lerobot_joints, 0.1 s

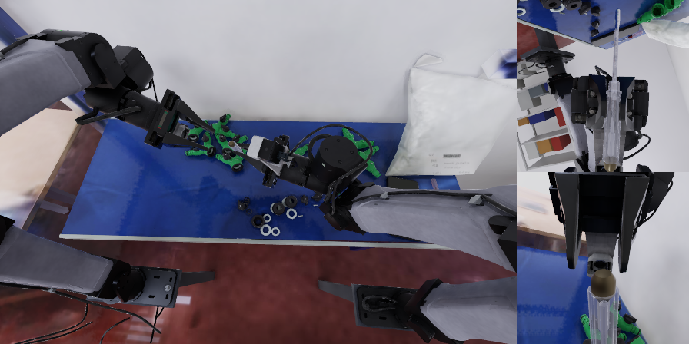R joints 43 100 38 63 -30 -21, 274 61 187, 31 95 2, 89 -29 35, 12. L joints -6 99 84 -82 65 -62, 279 129 218, -15 -89 -42, 90 -30 30, 35. Camera 58 -4 548, 42 6 -90, 7 -100 -4
{"right_j1.pos": 42.6, "right_j2.pos": 99.8, "right_j3.pos": 37.7, "right_j4.pos": 63.5, "right_j5.pos": -29.7, "right_j6.pos": -21.0, "right_grip.pos": 13, "left_j1.pos": -6.4, "left_j2.pos": 99.1, "left_j3.pos": 83.6, "left_j4.pos": -81.6, "left_j5.pos": 65.3, "left_j6.pos": -61.6, "left_grip.pos": 39}

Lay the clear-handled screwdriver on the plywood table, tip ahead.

{"right_j1.pos": 42.6, "right_j2.pos": 99.8, "right_j3.pos": 37.7, "right_j4.pos": 63.5, "right_j5.pos": -29.7, "right_j6.pos": -21.0, "right_grip.pos": 7, "left_j1.pos": -11.5, "left_j2.pos": 93.5, "left_j3.pos": 78.5, "left_j4.pos": -67.4, "left_j5.pos": 65.1, "left_j6.pos": -74.5, "left_grip.pos": 38}
